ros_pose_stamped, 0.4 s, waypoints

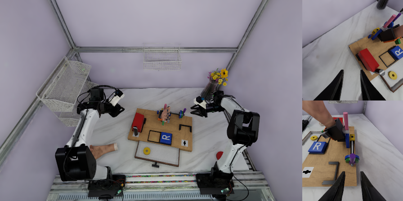R 399 -232 141, 20 82 -53, 97 -22 2, 32. L 370 243 218, 52 -49 -70, -68 -74 1, 38. Camera -119 71 883, 63 -2 -77, -2 -100 1
right_pose: {position: {x: 0.3990, y: -0.2322, z: 0.1411}, orientation: {x: -0.680, y: -0.550, z: -0.385, w: 0.295}}
right_gripper: {position: 0.0319}
left_pose: {position: {x: 0.3697, y: 0.2429, z: 0.2176}, orientation: {x: 0.860, y: -0.334, z: 0.358, w: 0.143}}
left_gripper: {position: 0.0380}

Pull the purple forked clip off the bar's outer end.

right_pose: {position: {x: 0.4001, y: -0.2278, z: 0.1506}, orientation: {x: -0.672, y: -0.537, z: -0.394, w: 0.322}}
right_gripper: {position: 0.0325}
left_pose: {position: {x: 0.3696, y: 0.2429, z: 0.2176}, orientation: {x: 0.860, y: -0.334, z: 0.359, w: 0.144}}
left_gripper: {position: 0.0369}
